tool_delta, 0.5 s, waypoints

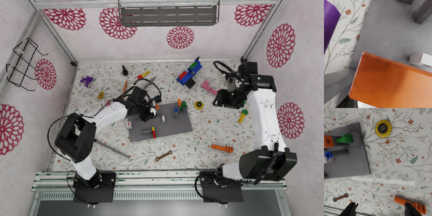R 253 674 349, -25 94 22, 97 26 -2, 52. L -75 845 386, 43 87 25, 48 2 -88, 58. Camera 905, -1 90 44, 100 2 0

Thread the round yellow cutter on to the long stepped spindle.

R548504564484492529495 L504501496500501500501
